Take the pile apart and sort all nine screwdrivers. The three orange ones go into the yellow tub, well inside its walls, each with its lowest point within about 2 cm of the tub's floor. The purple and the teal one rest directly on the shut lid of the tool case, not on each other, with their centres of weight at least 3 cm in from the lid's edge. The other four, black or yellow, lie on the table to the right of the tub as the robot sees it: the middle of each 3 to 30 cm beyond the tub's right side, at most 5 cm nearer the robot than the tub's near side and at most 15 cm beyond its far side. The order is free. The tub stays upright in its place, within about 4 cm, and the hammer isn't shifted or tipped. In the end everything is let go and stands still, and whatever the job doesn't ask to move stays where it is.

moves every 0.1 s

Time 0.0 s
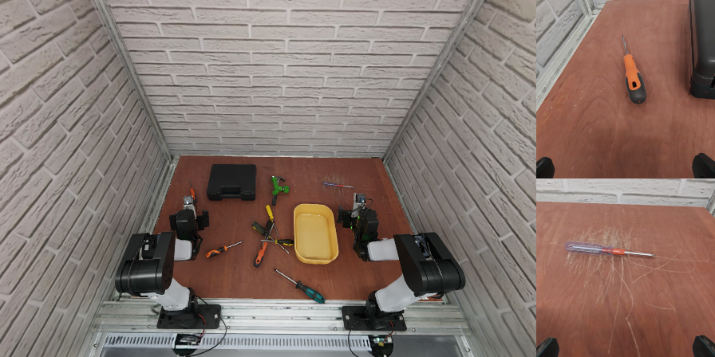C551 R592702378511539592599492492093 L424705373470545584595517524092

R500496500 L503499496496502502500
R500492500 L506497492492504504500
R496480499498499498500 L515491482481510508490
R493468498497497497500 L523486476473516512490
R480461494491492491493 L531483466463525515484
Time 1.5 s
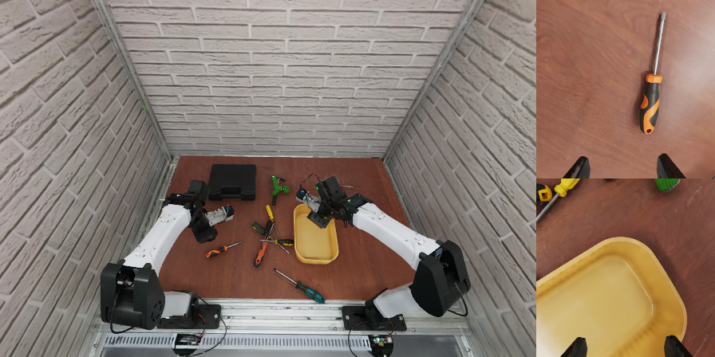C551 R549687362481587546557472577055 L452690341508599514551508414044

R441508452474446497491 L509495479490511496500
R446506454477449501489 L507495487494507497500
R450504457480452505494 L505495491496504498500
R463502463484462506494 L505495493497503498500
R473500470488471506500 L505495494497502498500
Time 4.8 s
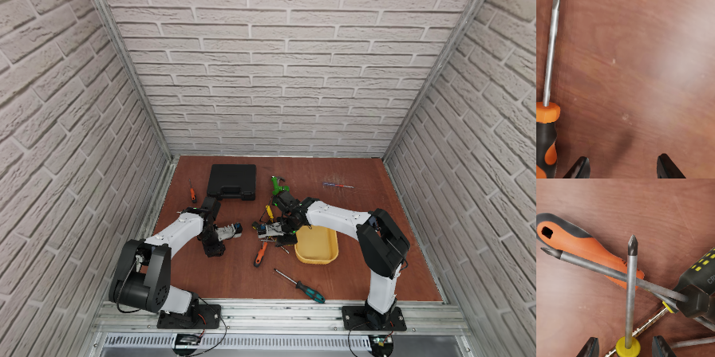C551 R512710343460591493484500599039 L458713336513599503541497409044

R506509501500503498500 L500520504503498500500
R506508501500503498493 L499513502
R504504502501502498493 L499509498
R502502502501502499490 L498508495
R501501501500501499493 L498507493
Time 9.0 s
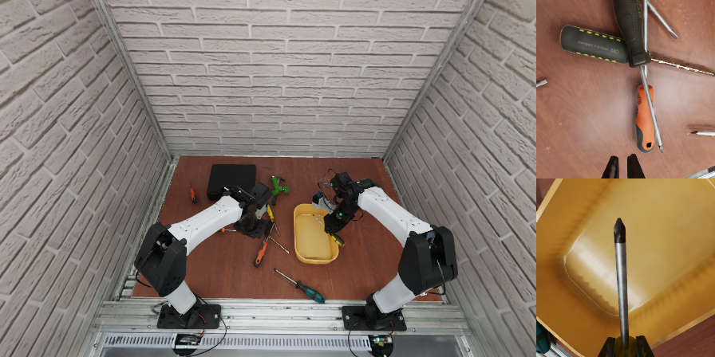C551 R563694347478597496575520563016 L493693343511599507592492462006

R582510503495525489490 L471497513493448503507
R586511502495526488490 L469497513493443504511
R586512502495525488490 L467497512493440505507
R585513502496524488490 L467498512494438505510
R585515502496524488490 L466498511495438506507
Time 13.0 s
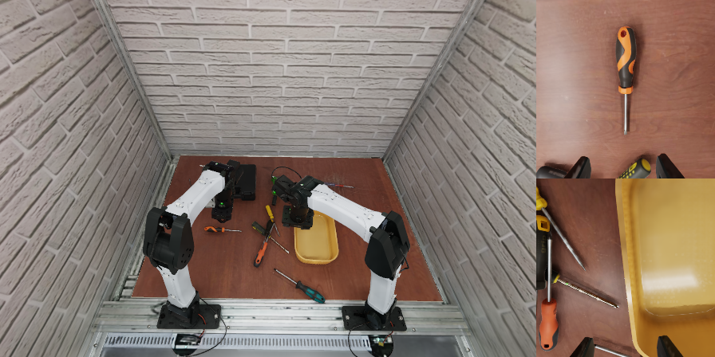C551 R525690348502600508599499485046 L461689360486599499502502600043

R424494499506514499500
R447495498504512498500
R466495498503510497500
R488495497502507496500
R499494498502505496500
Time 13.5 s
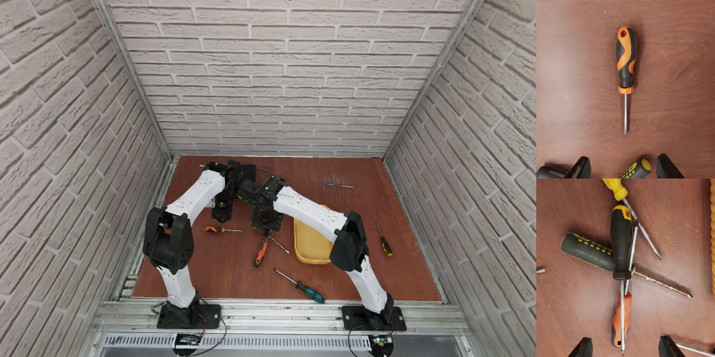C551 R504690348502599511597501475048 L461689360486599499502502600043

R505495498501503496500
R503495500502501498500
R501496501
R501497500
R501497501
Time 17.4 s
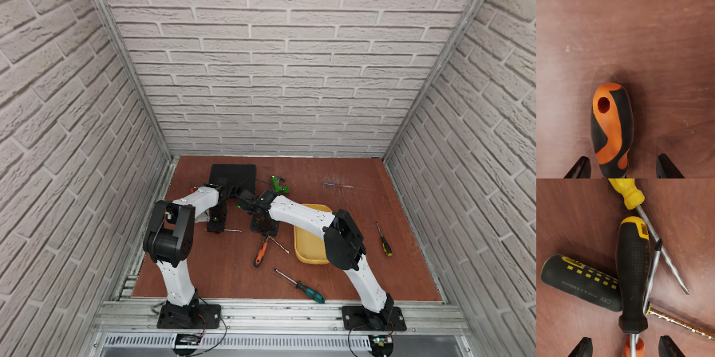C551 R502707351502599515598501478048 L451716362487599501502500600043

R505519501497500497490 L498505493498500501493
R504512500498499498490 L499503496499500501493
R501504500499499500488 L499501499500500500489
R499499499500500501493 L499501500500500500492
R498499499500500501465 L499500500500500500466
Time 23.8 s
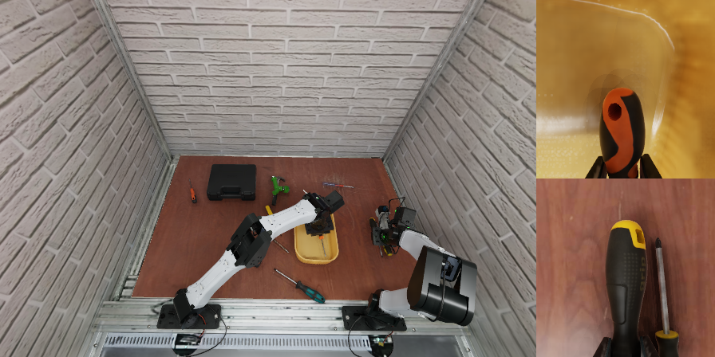C551 R616716352505589546600496498021 L558712355524596510597475508021

R491510501501497504490 L505514503
R491510500501497504490 L505514503500501499514
R491510500501498504490 L505514503500501499508
R491508500500498504516 L504508502500501500507
R494505500500498503516 L501500501
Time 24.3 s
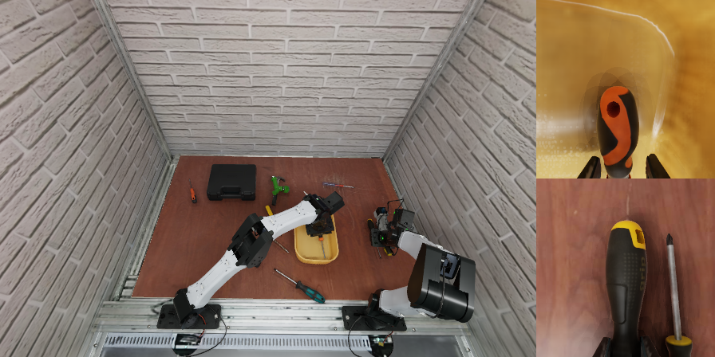C551 R614718352502589546600498499029 L560715356525596511596474507029

R496497501501499502514 L500480499501502498500
R498492500 L498462498502503497500
R497478502499498500500 L493440490504513496500
R497464504 L489417484506521494500
R495446518500492498500 L483406474510536492505
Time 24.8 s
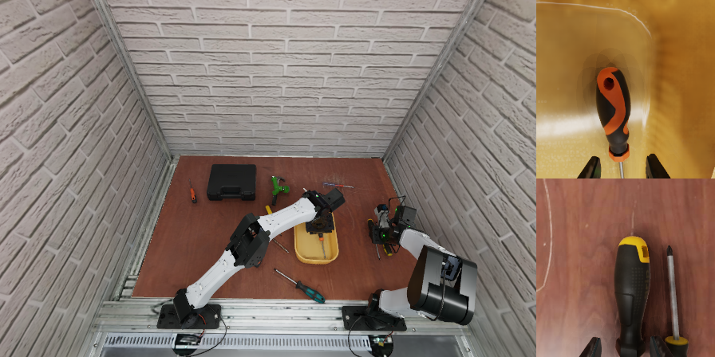C551 R614712355500588548600499501036 L559705354528596510596473494030

R490438527499486498500 L476410464511548492505
R482448541497477498506 L469437455512557496507
R475464549494470497506 L468463452512563498505
R470488557493464497507 L468484449512566498507
R468500562494460496500 L470491449512568495505
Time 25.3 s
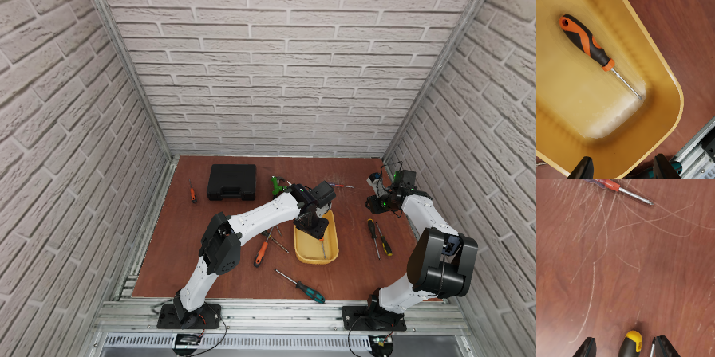C551 R608694380489586549594494532044 L547687338534594498569473432041

R468502567498457495506 L472488450513568490507
R468500571502456495505 L475482451515568485500
R470499565504458496506 L477480452516568481506
R471499556505461497500 L477481451516568479500
R477501535502470498500 L480483455515562478506
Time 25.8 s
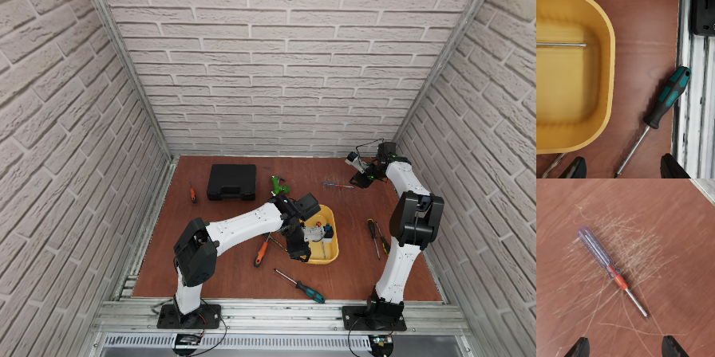C551 R599694413471584546567483572052 L534686320537591481496481402050

R481502519500477499500 L481486458513557478500
R486503501497486500500 L487486467510544481500
R490503493496492500500 L491487475508533483500
R492504490495495501500 L496488483504521487500
R494503492496497501500 L498489488502513491500
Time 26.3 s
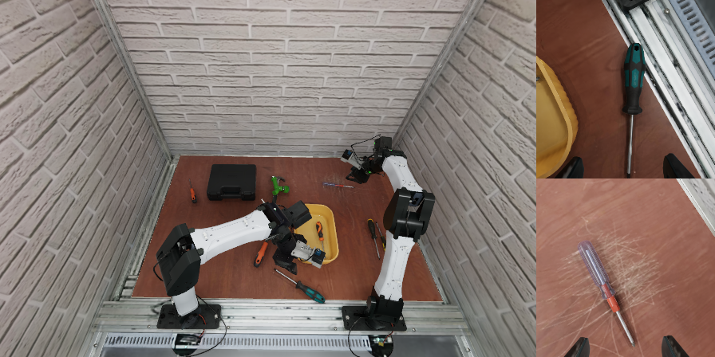C551 R596694417466583543555481581052 L529685311540587473451496413053

R494503493496498501500 L499489491500507493500
R495502494496499501500 L499489492499504495500
R495502495497499501500 L498490492498502496500
R497502497 L498490492498502496500
R499502498 L498491493498501497500
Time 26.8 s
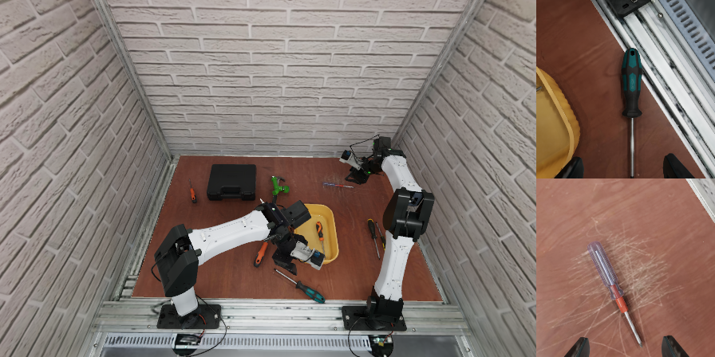C551 R595694415464584540554484582052 L529684310543586472447498415053

R500502499 L498494495
L499498497
L499501498
L499502499
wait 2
R496505503500497495500 L503506497
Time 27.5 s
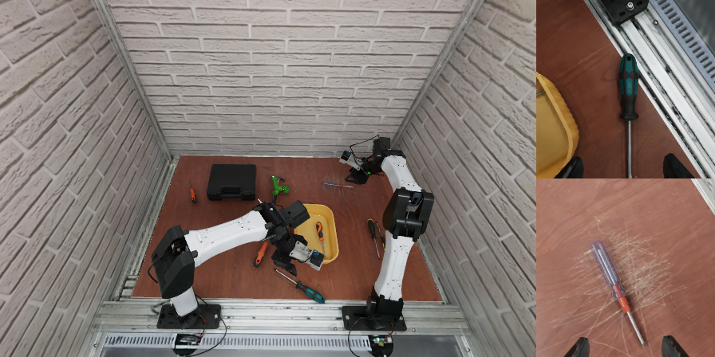C551 R595695415464584540554484583052 L529682309544585470446498416053

R493509505501494491500 L506511494
R483523510500486481491 L517524488
R476535512499480471491 L527535484
R476546513497476467487 L537548481
R480552509494476466492 L544558481502496500500
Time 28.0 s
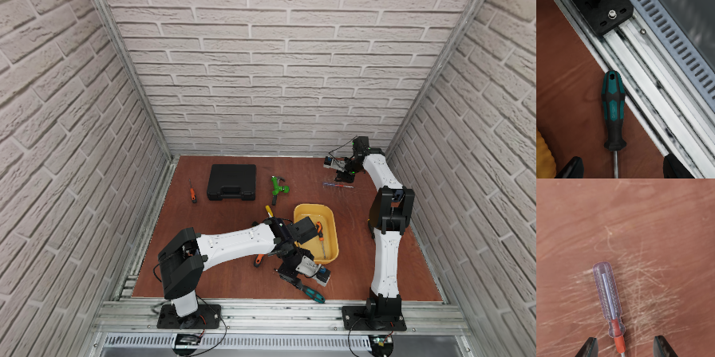C551 R585702420473590535533475591040 L534690301542585467443496418053

R495547504494483473495 L541560488503495500500
R506540499494490480500 L538556494504494498500
R515526495495496487500 L529545503504493497500
R517515498498500491500 L522538508504494497500
R513506500500501494500 L516527510504495497500
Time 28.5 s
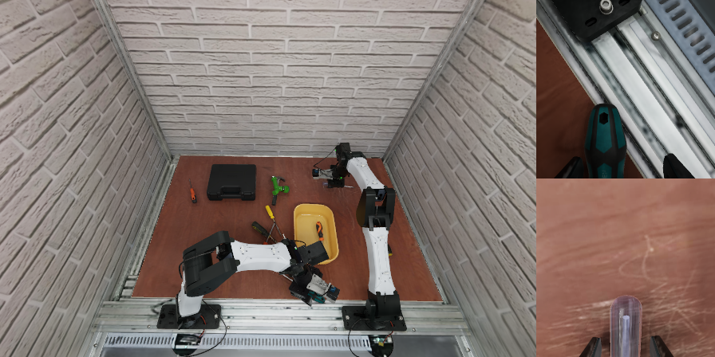C551 R579717421486596525512476596036 L543710293541585467444495417053

R512504500500501495500 L512522510504496498500
R511504499500501496500 L508516509503497499500
R510504498500501496500 L506513508503497500500
R510505498499502496500 L504512507503497501500
R510503498499502496500 L503512507502497501500
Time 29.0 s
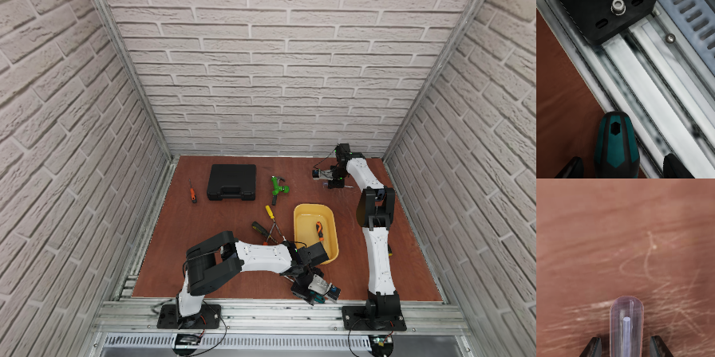C551 R580719421488596526511476596036 L545713294544584468445497417053

R509500499500501497500 L502513506502497502500
R507500499 L502513506502497502500
R505500499500501499494 L501511505502498502495
R504500499500501499494 L500506504502499501495
R503500499500501499467 L501502503501499500490
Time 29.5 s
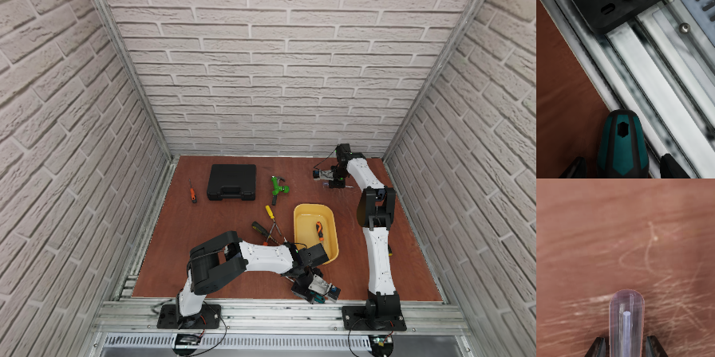C551 R581719421490596526511476596025 L546716295543585471447498416047

R503500500500501500470 L500501502501500500492
R501494500500500500482 L500501501500500500460
R501489500500500500482 L499501500500500500460
R499473498503500500482 L499496499500500500467
R496458498506500501490 L499492498500500500467
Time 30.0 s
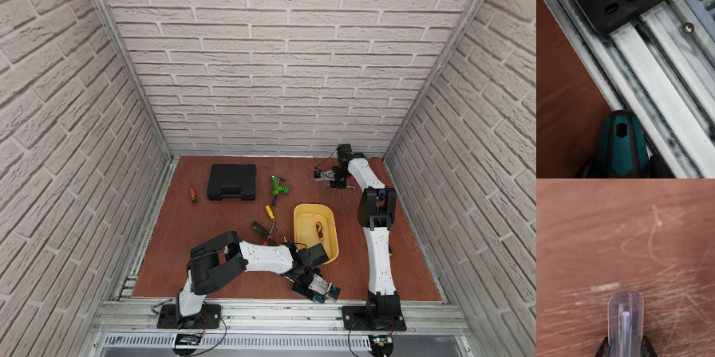C551 R583719420492597524512477596020 L546716296543585471447499415034

R490443494509500502490 L497476500499498501467
R486431493512500502490 L495461502499496502490
R484437494512499502490 L487442514498489505490
R483451496511500502490 L482426526497482506490
R483473499507500503490 L473428547496471508490
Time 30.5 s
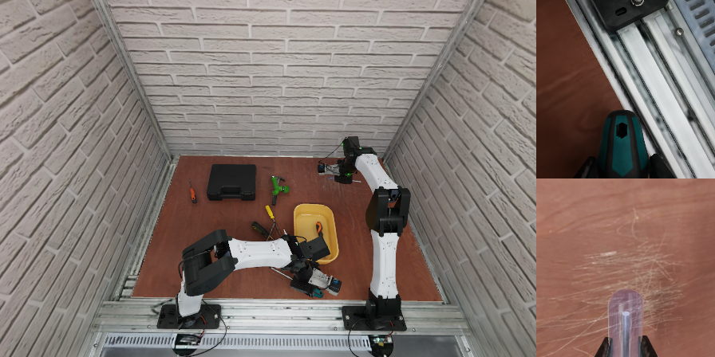C551 R583702416492594533512468594020 L543708298539588472453493412034

R484487500504500502490 L461440562494461512490
R486490504503500502490 L452463565493458515490
R488489504503500502490 L450478559493458516490
R488488505504500503490 L462484541495468512490
R488488505504500503490 L474482529497476507490
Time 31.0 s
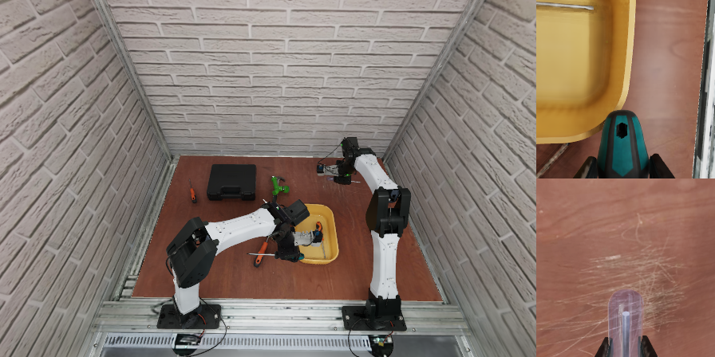C551 R582701415492594533512468594020 L528697325533593486507483402034

R489488505504500502490 L488480516499486502490
R492489504503499502490 L496481507500493499490
R495490503502500502490 L500481502501497498490
R499490503 L502482501502499497490
R500492502 L502482502502499497490
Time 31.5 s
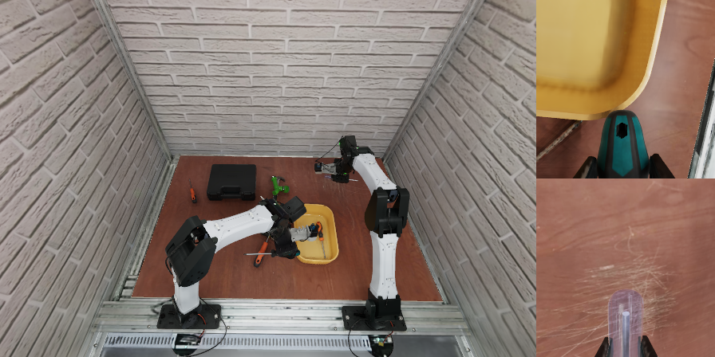C551 R579699417491593535513466593020 L525697326531594487516481403034

R500496499 L502481503502499497490
R500499498 L502482502502500497490
R500500498 L502485501502500497490
R501501498 L500491500
R501501498 L500498500
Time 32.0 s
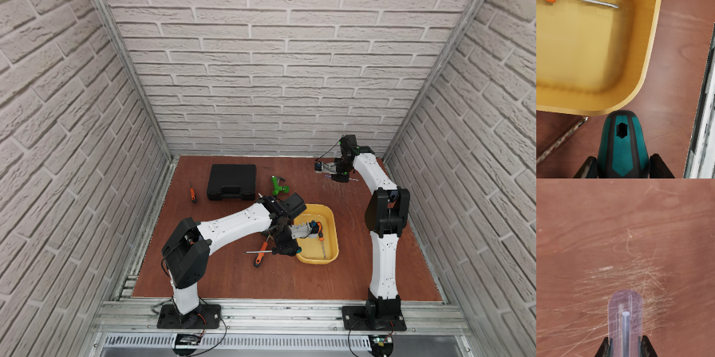C551 R579699417490593536513466593020 L526692327534593489516483403034

hold
L500503500
L501502500
L501502500
L501502500
L501502500
L501502500
L501502500
L500502500
L500502500
L500502500
L501502500
L500502500
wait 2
L495500508500497501490
L490497515501494502490
R495496492 L477494534502487505490
R489491483499499500490 L466491550503481507490
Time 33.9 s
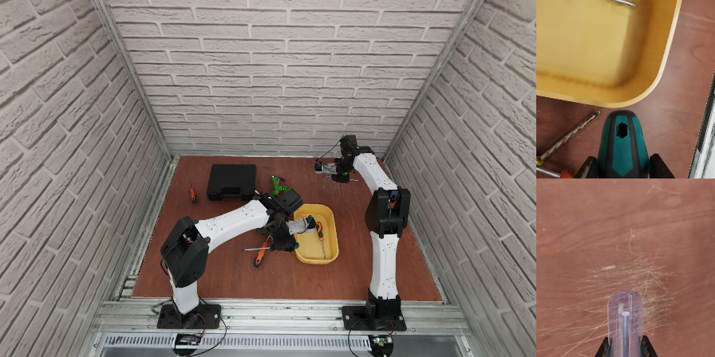C551 R579699416490593535513466593020 L524691331534594491520484403034

R476484464497499499490 L454491566504474509490
R463479450496498499490 L445495573505470510490
R451483432494498499490 L441500575505468510490
R447490422492499499490 L440503575505467509490
R448499416490500498490 L442503576507467507490
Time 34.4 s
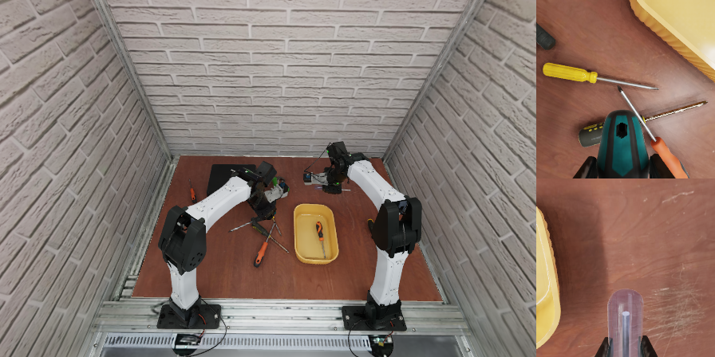C551 R561690391487595528506472596020 L503689364526596512560494421034

R449505417489502497490 L443502577508467506490
R450508416489503497490 L444500579510467504490
R451509415489503497490 L445499582511466502490
R452508415489504497490 L445498583513466500490
R453507416489505497490 L445498583513466499490
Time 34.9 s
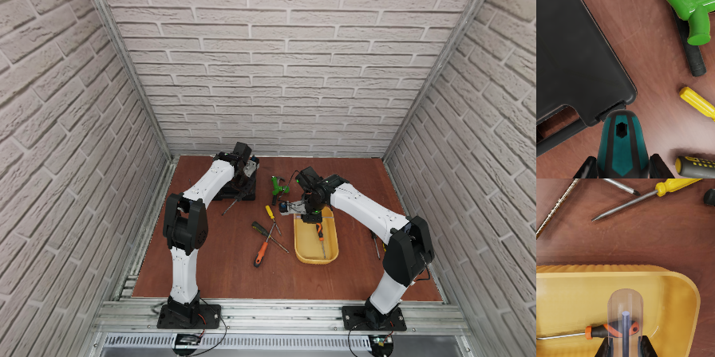C551 R536689355485598516498483599020 L481690395514594530588502453034

R454510417489505496490 L446498583514467498490
R455515417489506496490 L446499583515467497490
R460526423490506495490 L451504574514470496490
R463535430490507495490 L455509566512473496490
R470548446492507496490 L467514548508480497490
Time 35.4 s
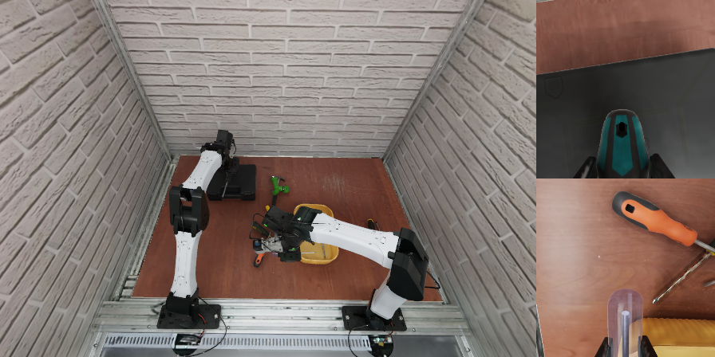C551 R517694322486599505494494600020 L462693425504588547599501490034

R473559460494507497490 L478517535506485498490
R481565476495507497490 L487516519504491499490
R486562487497506498490 L492512513503494500490
R489548497499505500490 L496505510504496501490
R491538500500503500490 L497505508503497501490
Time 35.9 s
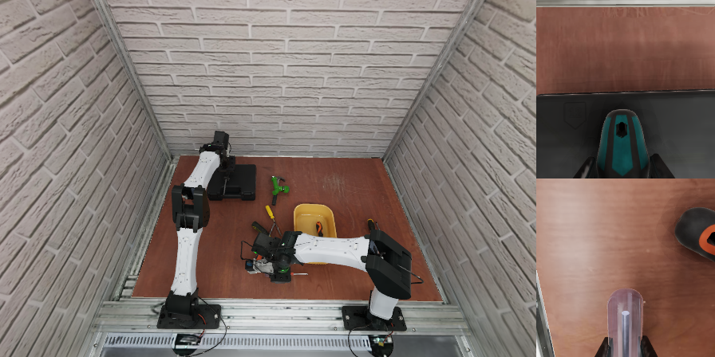C551 R512711312489599500499499600020 L457698430502587549600498499034

R492528500 L497506506502498502490
R495522499 L496507504501498502490
R499519499 L496508503
R502518498499501497490 L495508503
R503518497498501496490 L496508503
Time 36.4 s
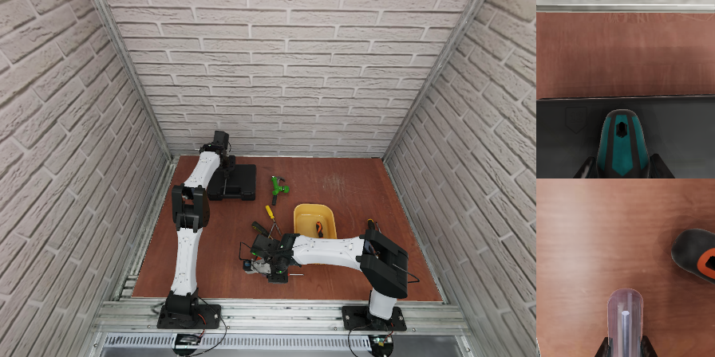C551 R509714313486599502499498600020 L457698431502586551600498500034

R504517497498501496490 L496508502
R504516497498501496490 L497507501500499502514
R504517498498501495490 L498503500500499501514
R504515498498501496516 L499497500500500501513
R503510498499500497516 L499493499
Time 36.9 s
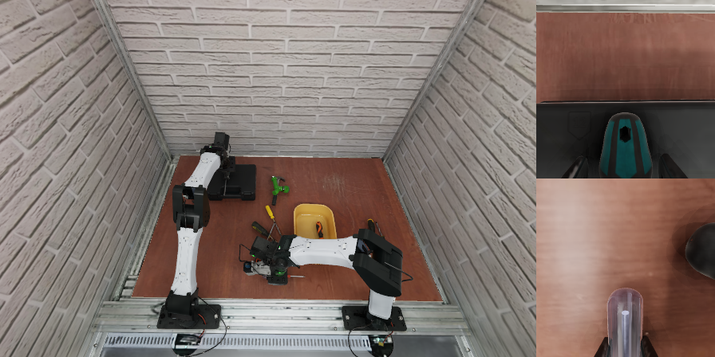C551 R510718313489599500500500600027 L456699432499586551600500501046

R501498499500500499514 L500479499501500500500
R499490500 L501465499503501499500
R499475502500503500500 L495452494505499498500
R497460506500507499500 L489444488506498497500
R494442515501520499500 L475444475503494496500
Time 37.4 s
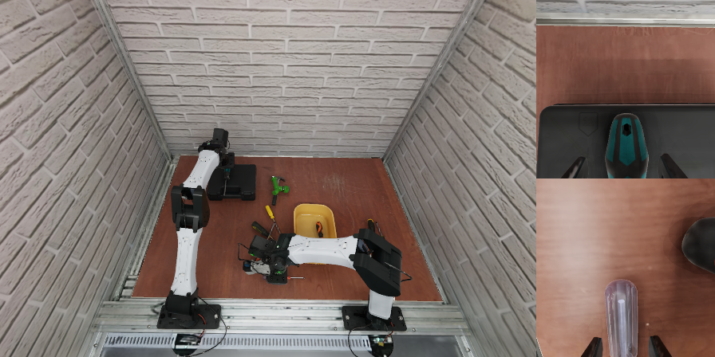C551 R510714313491600500504501600034 L456692432499584554600500502046

R494432522501531498500 L460443465501491494500
R497439531502546495500 L444456455494486493495
R502452538501557492500 L437472448488483492495
R507476542501566489506 L440496445482483492495
R510495542501570487506 L448514442477484492500
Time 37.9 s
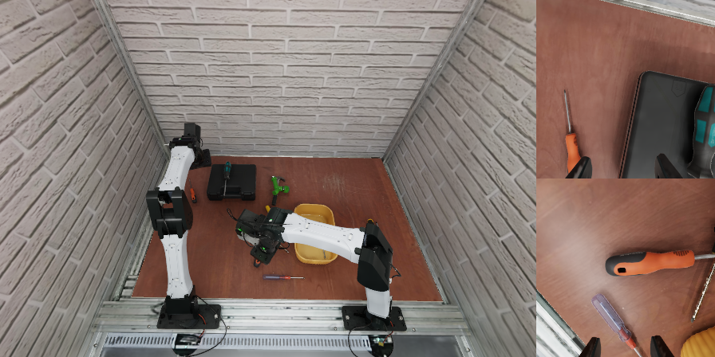C551 R501694325491599506558500582038 L430683419492589545597496525041

R510501538502566489505 L461526447477487493500
R508498536505562492500 L471530454479490494500
R509495530506549494500 L484530464482493495500
R509493524506537495500 L491526473485496495500
R511494516505523495500 L499518482490498496500
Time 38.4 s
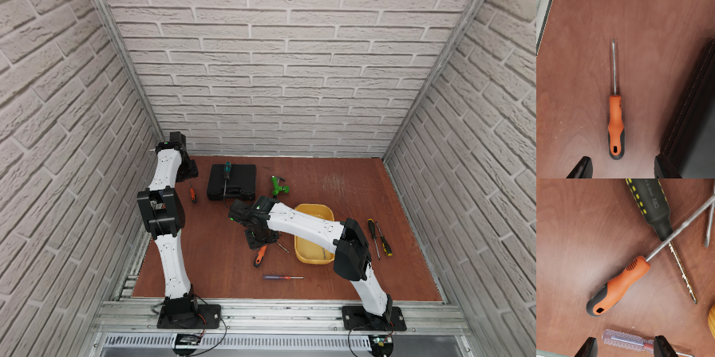C551 R500695334502600509594495533041 L418692408490596527593499537041

R511495512504513496500 L502511486493499496500
R510496509504507496500 L503504488495500497500
R509496509504504496500 L503501490496500497500
R508496510504503496500 L503501490496500497500
R508496509503502497500 L504501490496500497500
